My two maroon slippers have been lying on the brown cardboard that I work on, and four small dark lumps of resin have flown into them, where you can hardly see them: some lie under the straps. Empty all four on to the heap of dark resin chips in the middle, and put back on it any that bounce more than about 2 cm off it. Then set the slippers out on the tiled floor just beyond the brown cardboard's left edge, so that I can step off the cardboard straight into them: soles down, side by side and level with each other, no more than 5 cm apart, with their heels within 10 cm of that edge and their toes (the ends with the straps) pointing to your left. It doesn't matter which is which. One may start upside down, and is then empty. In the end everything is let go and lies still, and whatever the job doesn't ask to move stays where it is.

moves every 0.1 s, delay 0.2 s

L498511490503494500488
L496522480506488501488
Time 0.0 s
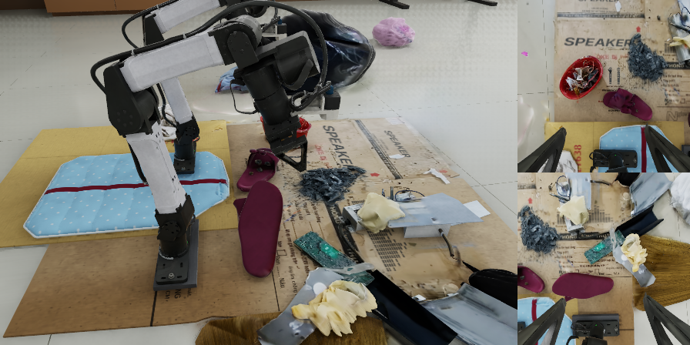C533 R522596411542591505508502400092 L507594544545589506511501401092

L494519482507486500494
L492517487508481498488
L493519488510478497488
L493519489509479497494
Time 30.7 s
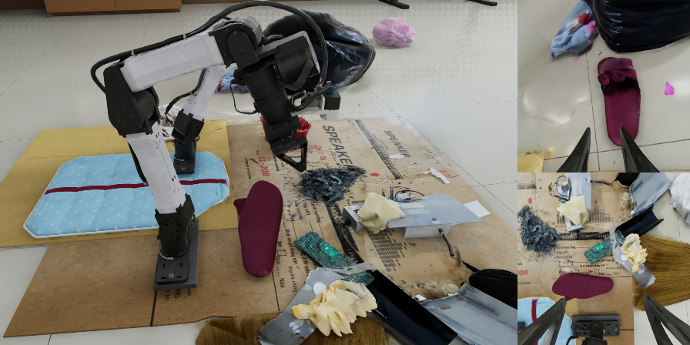C533 R522596411542591505508502400092 L517642631488569571598522496033

L505508460484513493500
R497511500498492501500 L505510459483514494500
R493522499496484501500 L502514454481515494500
R492520500497485501500 L501516460483513497500
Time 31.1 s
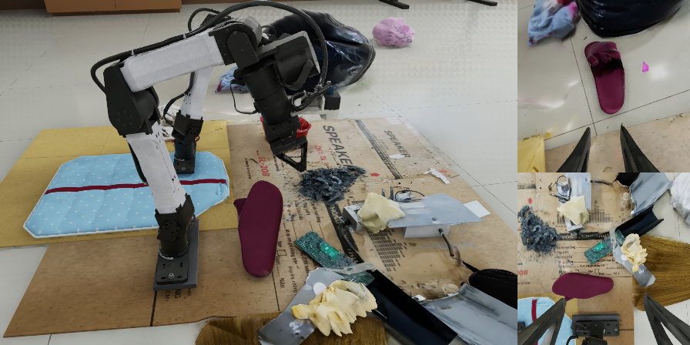C533 R522597411542591505508502400092 L518636620506578562598506483033

R490519501497481500500 L503509460484514494500
R490521502496478499500 L502508455483516493500
R491517503497481499500 L500513461484514496500
R490520503497479500500 L501509459484514494500
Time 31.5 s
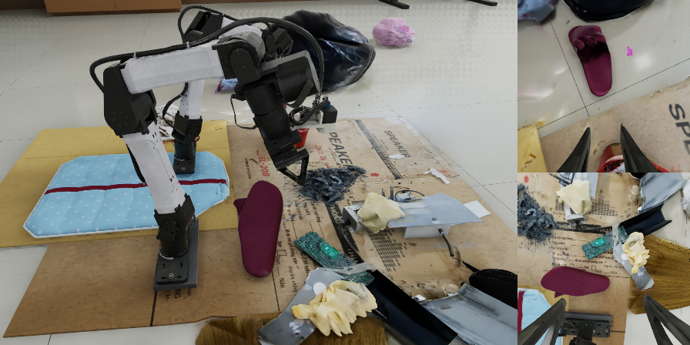C533 R519606410538592508524499403092 L518634609520584550596494472033

R490523503496477499500 L501510454482516494500
R491518503497481499500 L498514461484513496500
R491520503497479499500 L500510460484514494500
R491523502497477498500 L498511455482515493500
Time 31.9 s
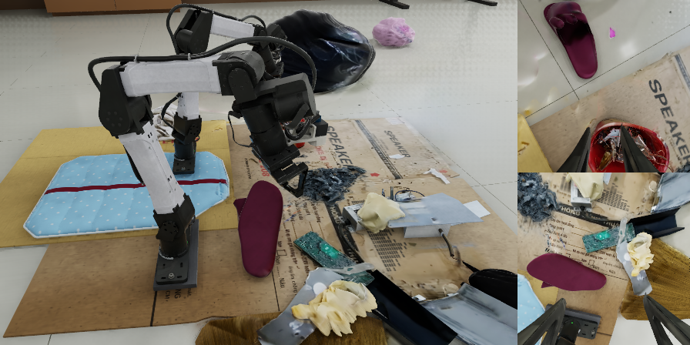C533 R516614410533594511542496409092 L519629599534586537591481463033

R491519503498481499500 L497514461484513496500
R490520503497479499500 L499510459484514493500
R490523502497477498500 L499511454482515492500
R491519502498481499500 L497513461485513495500
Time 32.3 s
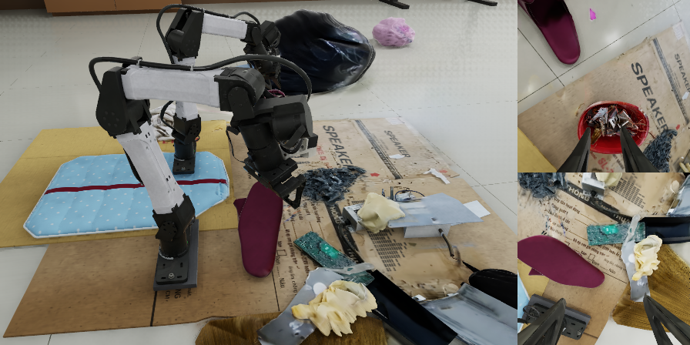C533 R514621409531594514558493419092 L519627589545586524585468457033

R490521503498479499500 L499510458484514493500
R491524503497477499500 L498510454482516492500
R491521503498481499500 L497512460484513495500
R490521502498479499500 L498509458484514493500
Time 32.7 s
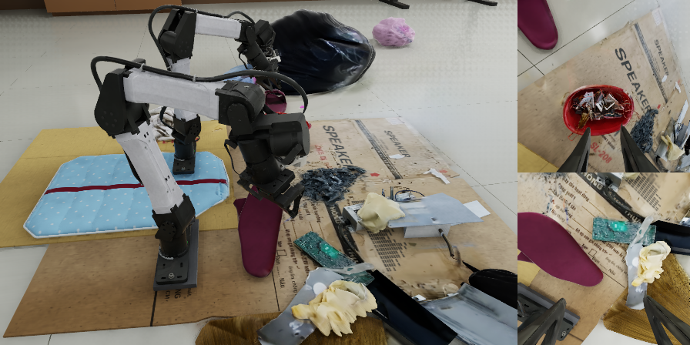C533 R511629409526595517573492432092 L518625579555583508576455453033

R489525502497477499500 L498508453482515491500
R490520503498481499500 L497510459484513494500
R490522502498480499500 L498507457483514492500
R490525500497478499500 L497506453482516491500
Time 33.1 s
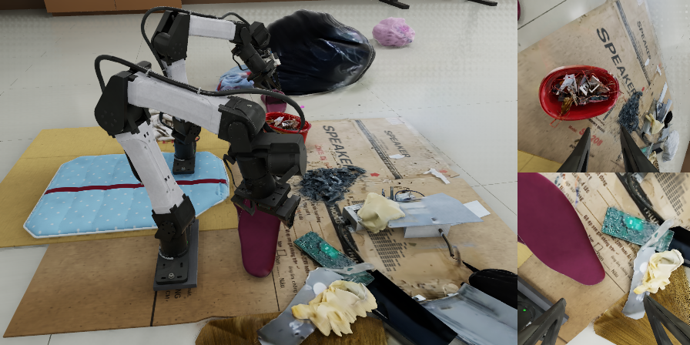C533 R508637409521596518585491448092 L518622568563577493566442452033

R490521502498481500500 L497508460484513493500
R489523501498479500500 L497505457483514492500
R489528499497477500500 L497504452482516491500
R489524500498482501500 L497506460484514493500
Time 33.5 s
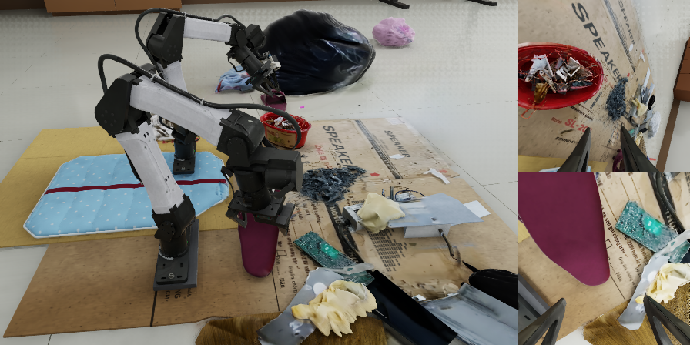C533 R506643408519596519593489464092 L517620559568570478555431453033

R488524499498482502500 L497504460484514492500
R489524497498482501500 L497504460484514492500
R488526497497482502500 L496503459484514492500
R490518499498486502500 L498503468487511494500
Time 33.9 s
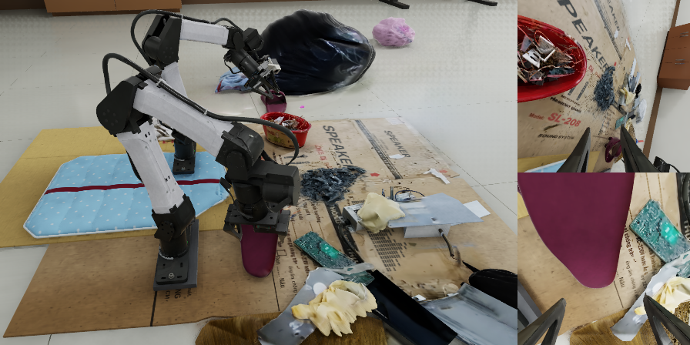C533 R503651408515597520598488482092 L516619549571560464544421457033

R493510500499491501500 L498504472489510495500
R495506500500496501500 L498505475489510496500
R496505500 L497506475489509496500
R496504500 L497507477490509497500
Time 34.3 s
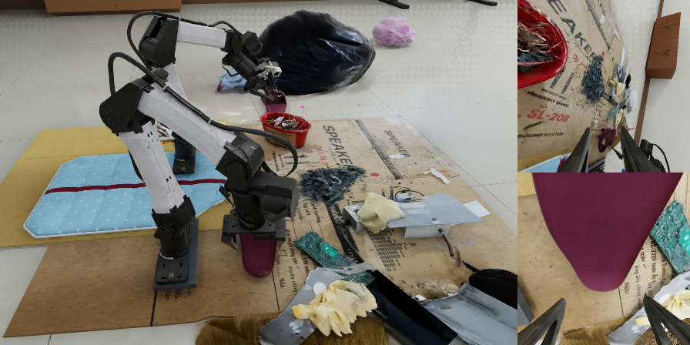C533 R502654407513597519599489493092 L516616543572552455536416460033

R496504500 L497507478491508497500
R496504500 L497507480491508497500
R497503501 L497507480491507498500
R498502501 L497507481491507498500
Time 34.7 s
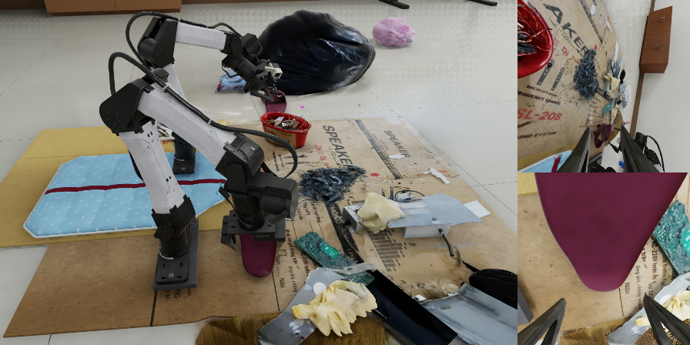C533 R501655407512597520599489493092 L515615539572547449531413463033

L497508484492506499500
L498509487492505500500
L498510489493505500500
L498511490494504501500
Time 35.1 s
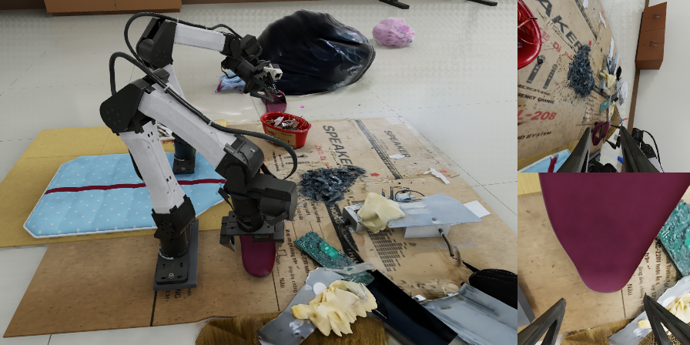C533 R500655407511597520599490493092 L515614537572544446528411464033

L498511490494504501500
L498511490494504501500
L499509493495503501500
L500506496497502501500
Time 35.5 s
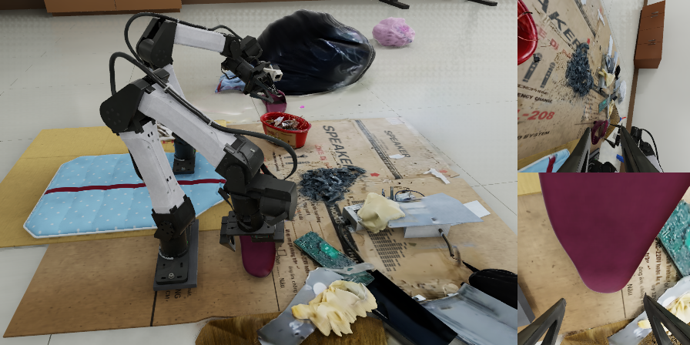C533 R500655407511597520599490493092 L515615535571542444527410466033

L501505498
L500503499
L500502500
hold
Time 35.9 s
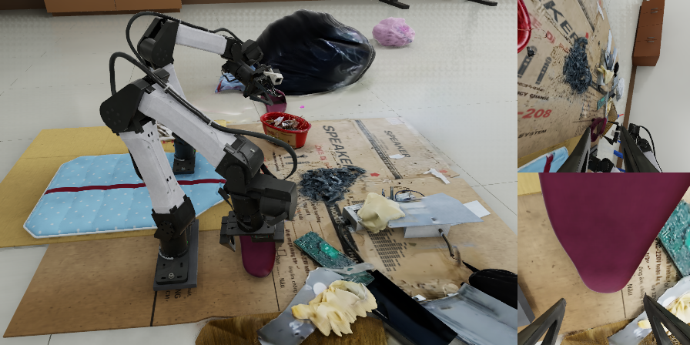C533 R500655407511597520599490493092 L515617534570541441527409468033

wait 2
R501506504502500500500
R501512508505500501500
R501516511507500502500
R501517513509500501500
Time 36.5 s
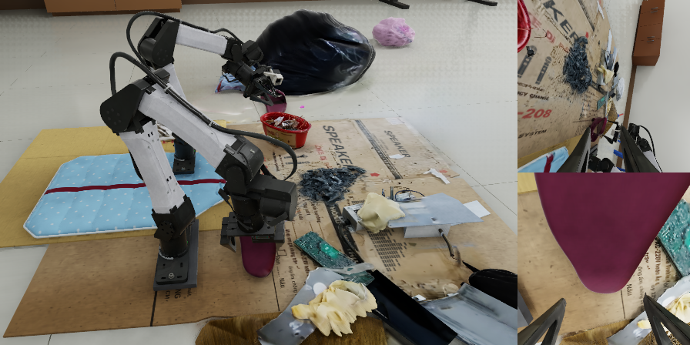C533 R501657407511597520599490493092 L515617534570541441527409468033

R502515513509500500500
R502513514509500500500
R502511512508500499500
R502509512507500499500
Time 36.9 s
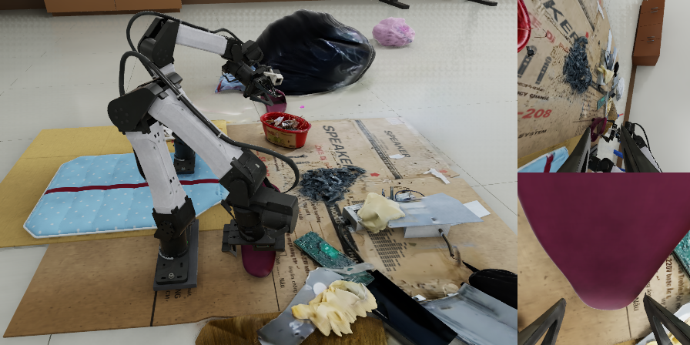C533 R501663410510596527599491493092 L515617534570541441527409468033

R502507511506500500500
R502506510505500500500
R502505509504500500500
R501504509
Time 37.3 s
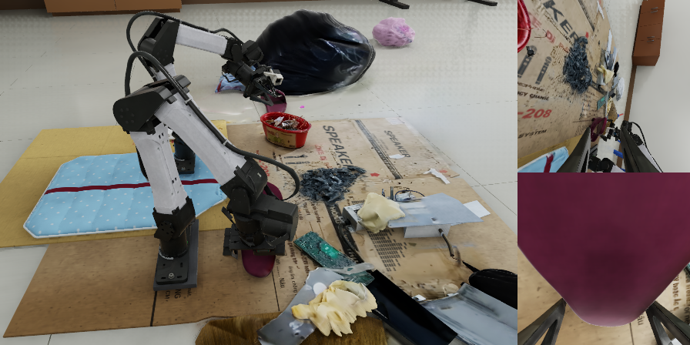C533 R502667412511595530599491493092 L515617534570541441527409468033

R501502507
R500500506
R501499506502500500486
R501499505502500500486
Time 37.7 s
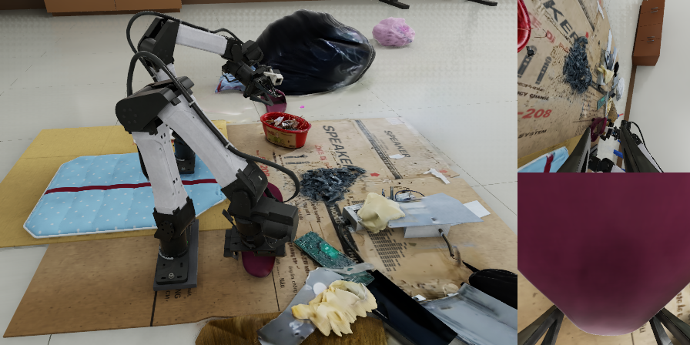C533 R502668413511594531599491493092 L515617534570541441527409468033

R501499505502500500493
R500499504
R500499503
R501499503
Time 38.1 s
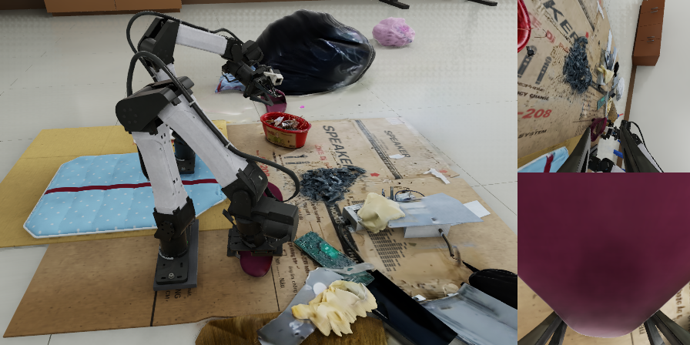C533 R502668413511594532599491493079 L515617534570541441527409468033

R501500502501500500460
R501500501501500500460
R500500500501500500460
R500499500500500500460
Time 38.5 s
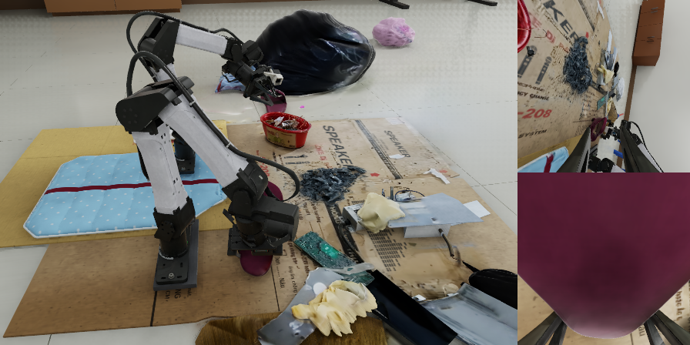C533 R502668414511594532599491493078 L515617534570541441527409468033

R501499499500500499460
R501493499
R501487499
R502477499
R507468497499500496490
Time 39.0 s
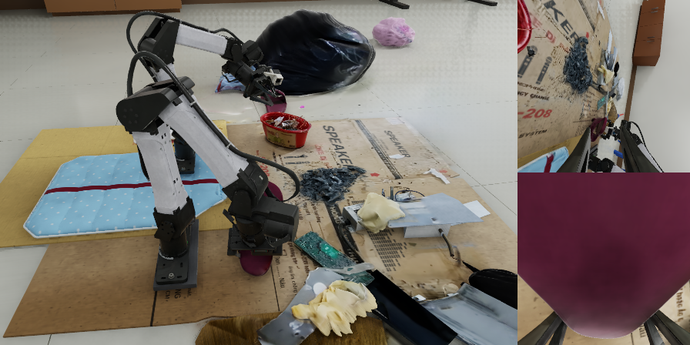C533 R500668415508594534600494493078 L515617534570541442527409468033

R513462511502504498490
R512461527506507502490
R509471538509510506490
R508480536509513507490
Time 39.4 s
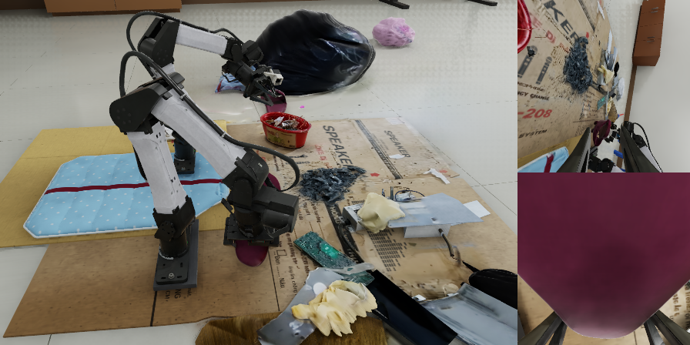C533 R499659419504593536600499492078 L515617534570541442527409468033

R507486531508513507490
R507488521506511505490
R507488518505510504490
R507489516505508504490
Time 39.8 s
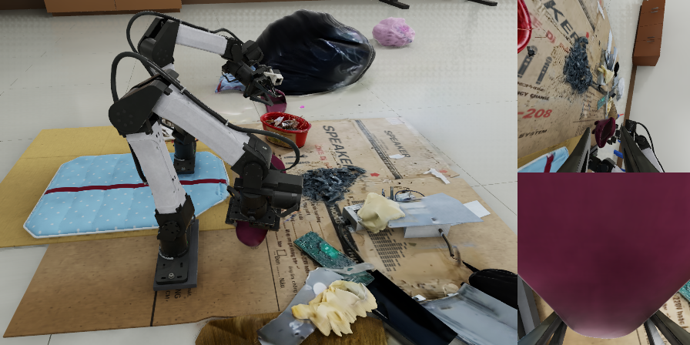C533 R499657429499590543598509483078 L515617534570541442527409468033

R508490516505507503490
R508490514504506503490
R508491513503505502490
R509491511503504501490
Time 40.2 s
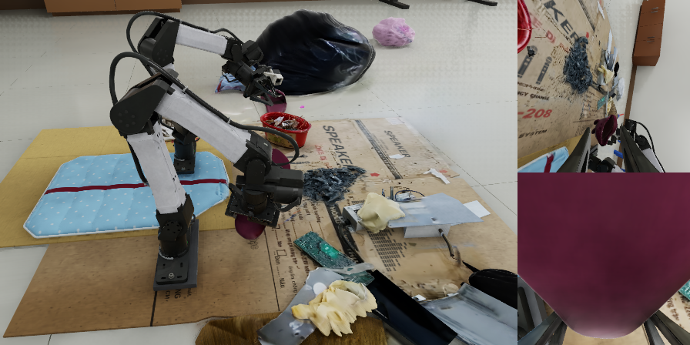C533 R498656434496588547596516478078 L515617534570541442527409468033

R509491511503504501490
R509491511503504500490
R510491509503503499490
R510491506502502498490
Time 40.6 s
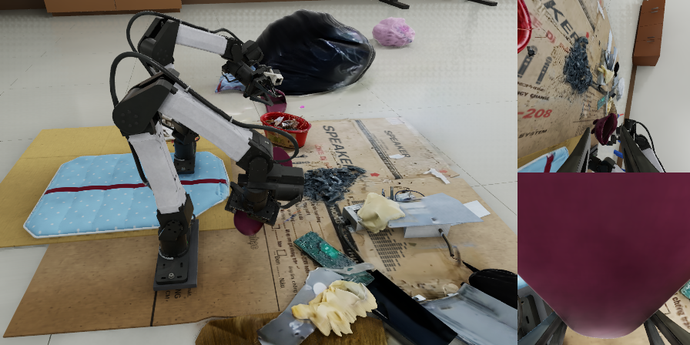C533 R498656437493587548594521475078 L515617534570541442527409468033

R510492504502501498490
R510492503501500497490
R510492502501500496490
R511491502501500496490
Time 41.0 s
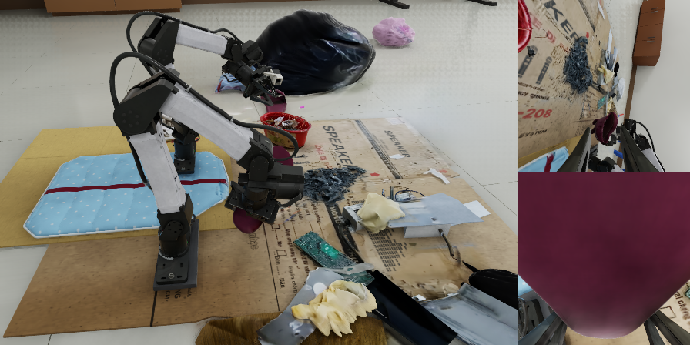C533 R497656438493587550593524473078 L515617534570541442527409468033

R508493501501500497490
R505495501
R502498501
hold
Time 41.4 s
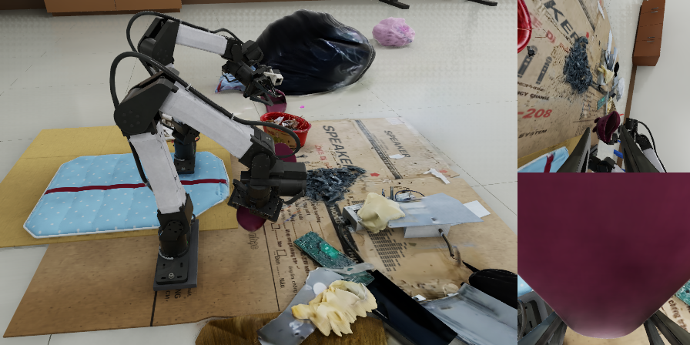C533 R500654439495586550594521473078 L515617534570541441527409468033

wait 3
R502495513503504505490
R504490527507508511490
R506487536510513516490
R506486539511516519490
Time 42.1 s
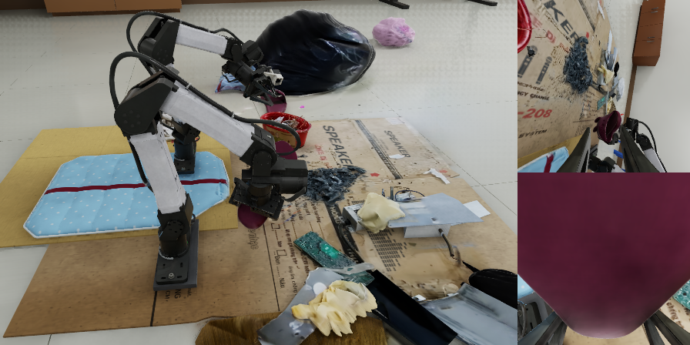C533 R501652442494585552593523473078 L515617534570541442527409468033

R505485540511517521490
R506484541511518521490
R507483541511518522490
R506482540511517523490
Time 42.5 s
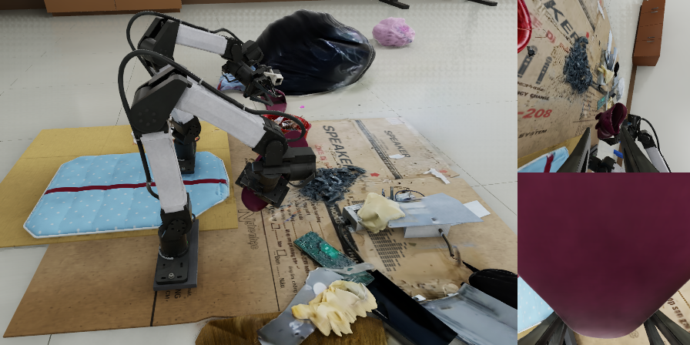C533 R503648455487577562583542464078 L515617534570541441527409468033

R507482540511517523490
R507482539511517523490
R506481539511516524490
R506480538510515526490
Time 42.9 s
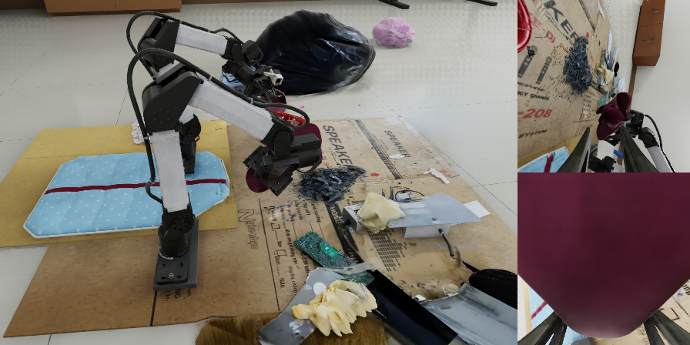C533 R507642468484567573568561459078 L515617534570541441527409468033

R507479537510515526490
R508479536510514526490
R508479534510514527490
R508479533509513528490
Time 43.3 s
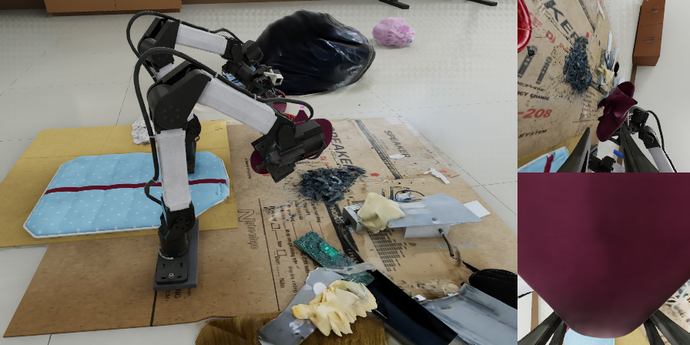C533 R510636481483554582549577459078 L515617534570542441527409468033

R509479532508512529490
R510479531508512529490
R511479530507512530490 L507507495
R510480529506511531490 L514514489500501499500
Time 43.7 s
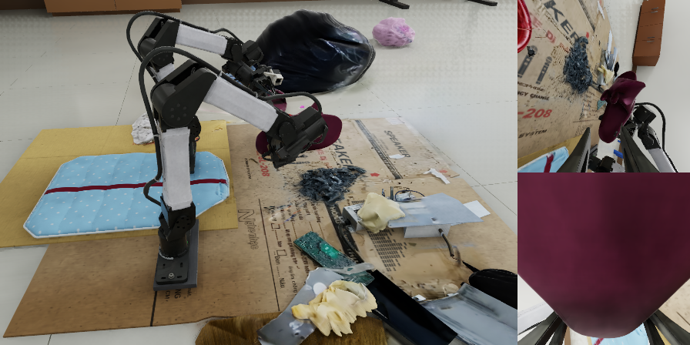C533 R514629493483539590527590466078 L515617534570542441527409468033

R510483529505510532490 L519518482
R511485528504510531490 L519518480497499503500
R508491519501508526490 L513513486496497505500
R508494516500508523490 L510513490495496506500
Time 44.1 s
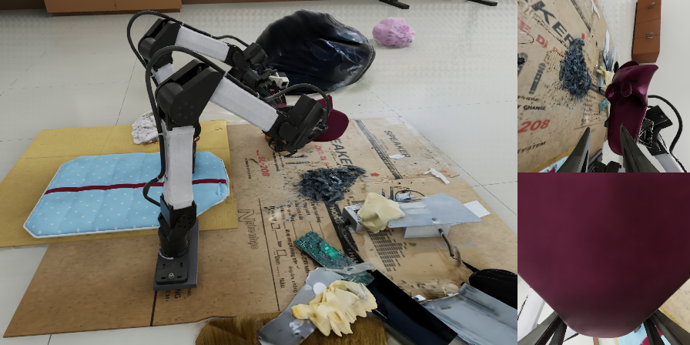C533 R518621503484525596504597475078 L521620529570539440520409464033

R510495516501507519490 L510512493497497505500
R510495517501507516490 L510511492498498504500
R510498515500507514490 L509510494499498503500
R510499511500507510490 L506507496499498502500
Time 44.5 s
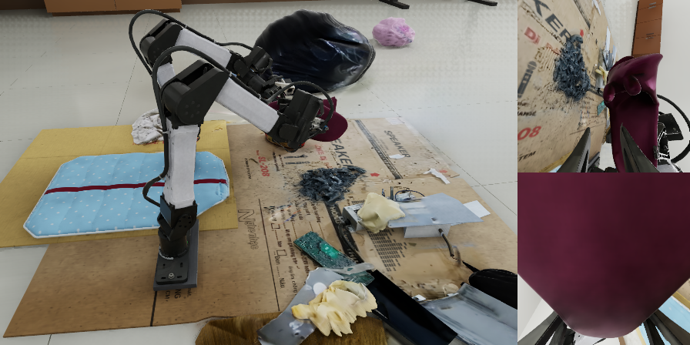C533 R519617509483518597484596479078 L525623525569540440524409467033

R511501506499507506490 L505507497499498502500
R510503503498506503490 L506507497
R510504502499505500490 L507507496
R510503502499505499490 L506507496
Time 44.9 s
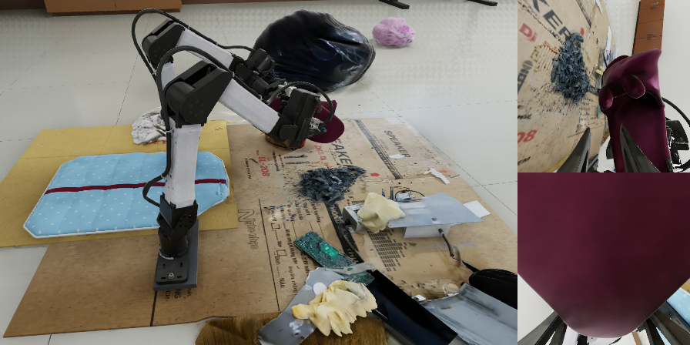C533 R519616511483516597474594480078 L527625524569540440525409468033

R510504502499505498490 L506507496
R508503502499504498490 L505507497
R506501501500503498490 L503506498
R503499501 L502504500
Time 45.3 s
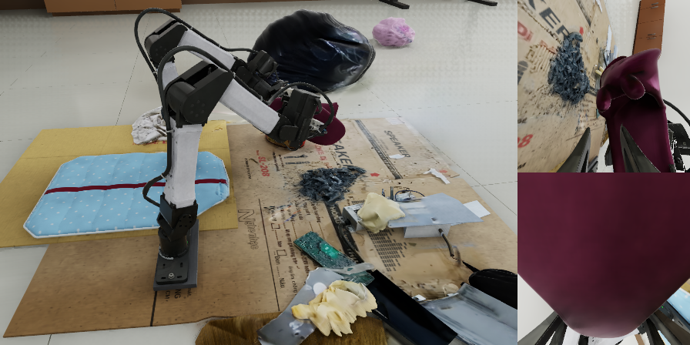C533 R520617511486517598473594480078 L529626522569540440525409468033

R501499500 L501503501
L501502501
L501502501
L501502501
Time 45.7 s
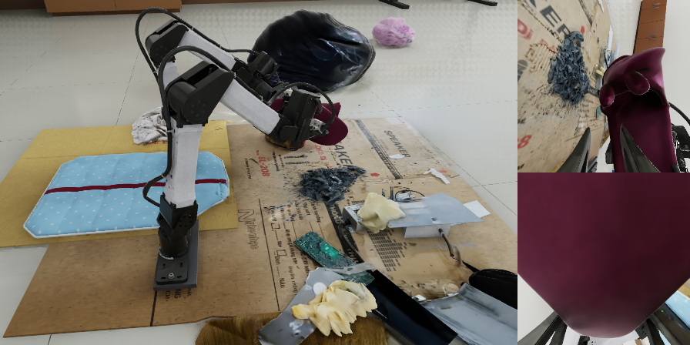C533 R521617512488517598474595480078 L529626522569541440526409468033

L501502500
L500502500
hold
hold
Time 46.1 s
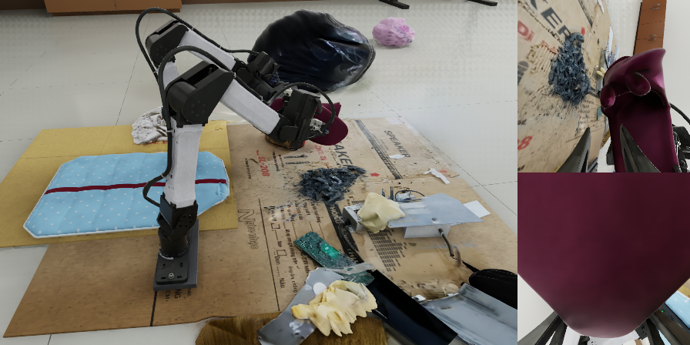C533 R521617512488517598474595481078 L529627522569541441526409468033

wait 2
L506504493499498501500
L511509487499497503500
L512512485498497505500
L512512490498497505500
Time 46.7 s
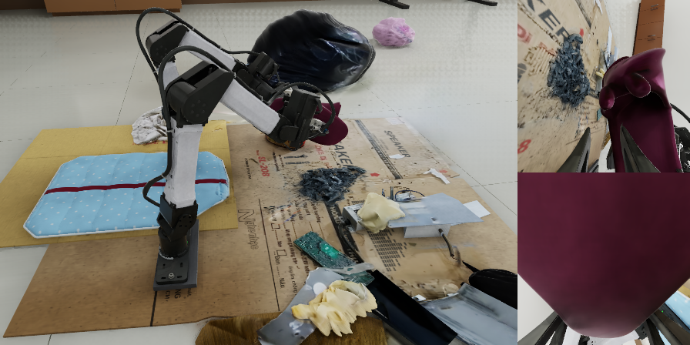C533 R521617512488517598474595481078 L531627519570540441524409467033

L512510493499497503500
L511509493499497502500
L507506496499498502500
L506506497499498503500
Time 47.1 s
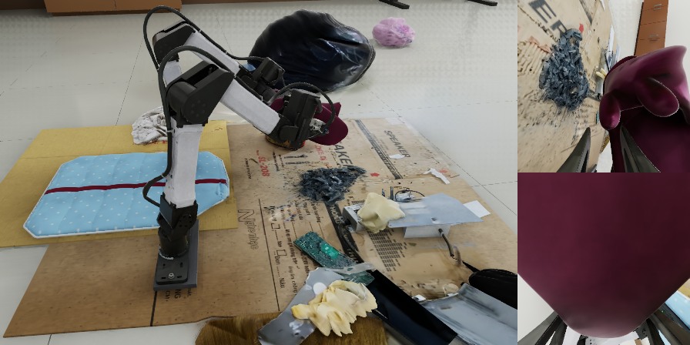C533 R521617512488517598474595481078 L535631515570541441526409468033

L507505496
L507503496
L507502497
L507501497
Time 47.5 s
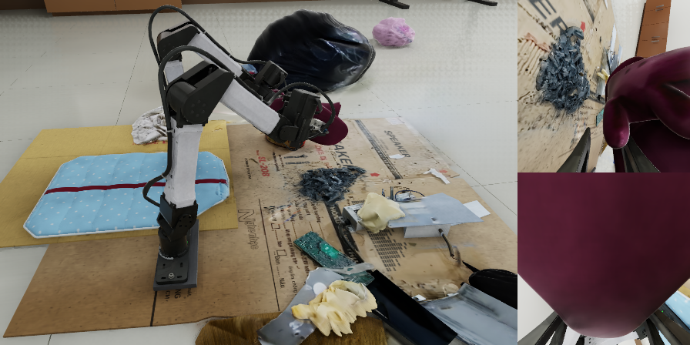C533 R521617512488517598474595481078 L537633513569542441529409469033

L506500498
L506499498
L507498498
L507496498500499499495
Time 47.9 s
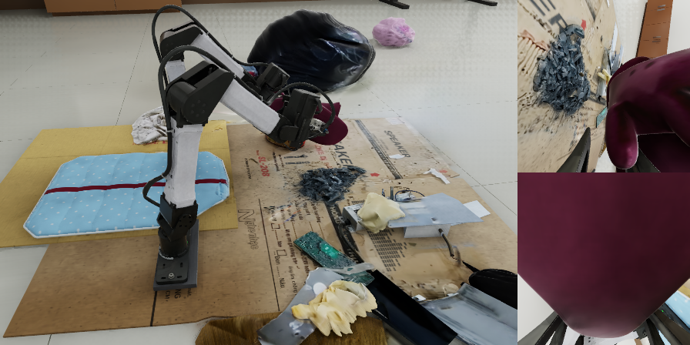C533 R521617512488517598474595481078 L538634512569543442530410469033

L506495500500499499495
L505494501500499499477
L504494501500500499479
L504494502501500499491
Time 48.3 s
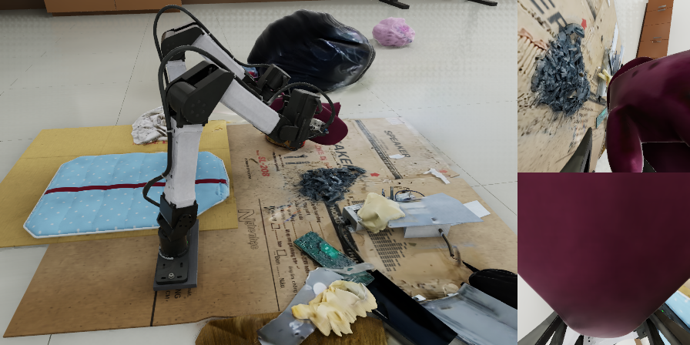C533 R521617512488517598474595480078 L538634511569542441530409470017

L504496503
L504496503
L504496503
L504496503501499499489
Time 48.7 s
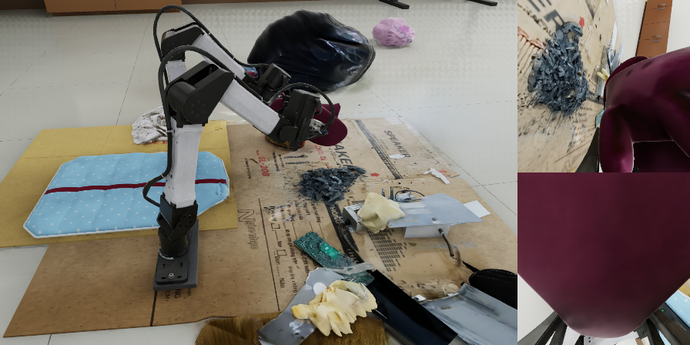C533 R521617512488517598473594480078 L538634511569542441530409470010

L504496503501499499489
L503497502501499499490
L503497502
L502497502
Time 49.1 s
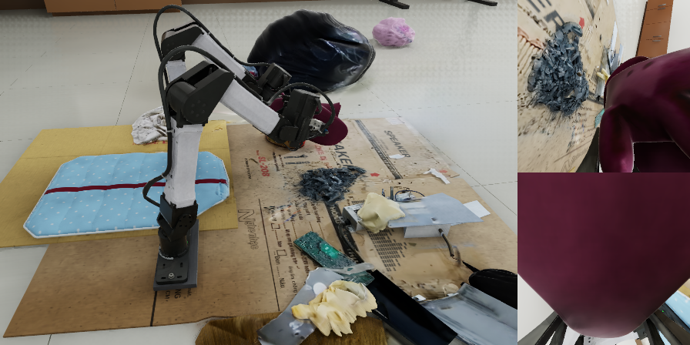C533 R521617512488517598474595481078 L539634511569543441530410470010

L502498501
L502498501
L502498501
L502498502
L502498501
L502498501
L501498501
L501498501
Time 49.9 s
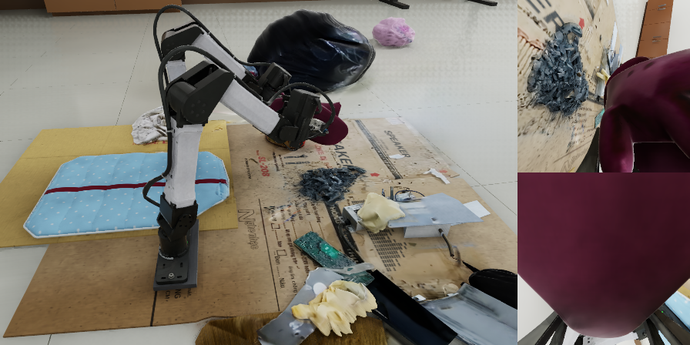C533 R522617512489517598475595481078 L539634511569543441530410470010

R500500500500499501515
R500500500500499501515
R500500500499499501513
R504500500 L497500496498502500490
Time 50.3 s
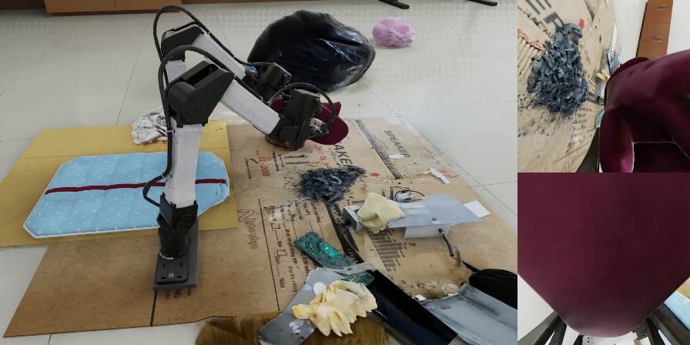C533 R520617512486516598475595481091 L540633512571543444530410468010

R506498501500503500500 L496500495497503500490
R506497501500503499500 L495501495497503500490
R506498496500503500500 L495501495497503500490
R506498491499503501500 L495502495498503501490
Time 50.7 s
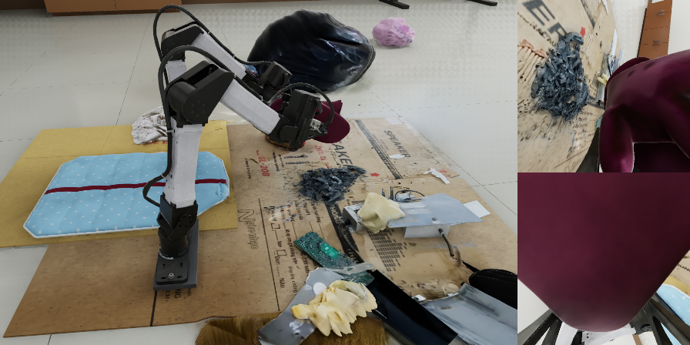C533 R520617511485516597475595480092 L541633513571543444529410468010

R505497484 L495503496498502501490
R505495477 L496504498
R504493467 L497504499
R502494460 L497504499
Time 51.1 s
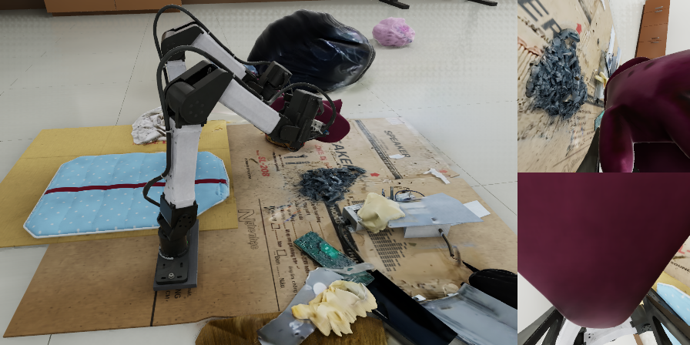C533 R522616508488518598473594480092 L540632512570542442528409469010

R498497471 L498504500
R495498471500500497500 L499503501
R492500466498502499500
R492500461498504499500
